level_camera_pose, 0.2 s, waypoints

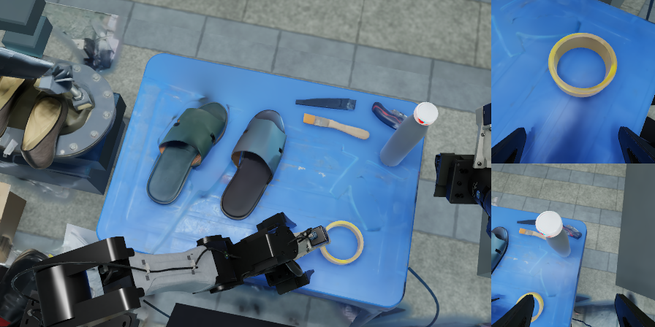R 342 791 252, 1 78 62, 100 0 -2, 78. L 105 1039 151, 64 73 22, 33 0 -94, 92. Camera 1075, 0 95 30, 100 0 0
R586698313501578562600500498078 L526760288564573522533500406092

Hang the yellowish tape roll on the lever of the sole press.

L528759287566572521531500405092
